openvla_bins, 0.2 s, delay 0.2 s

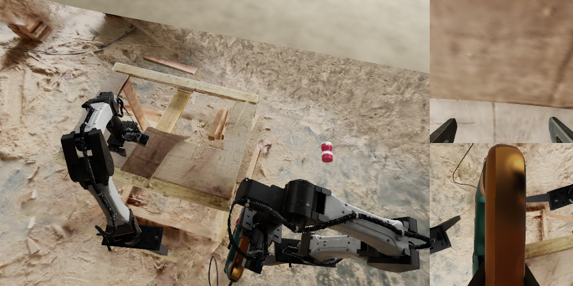R 86 250 661, -35 64 68, -90 -43 -6, 28. L -353 6 1017, 8 51 85, -25 84 -48, 94. Camera 1655, 1 -47 -88

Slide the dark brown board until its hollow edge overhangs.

128 128 128 128 128 128 0 147 129 127 128 135 140 255
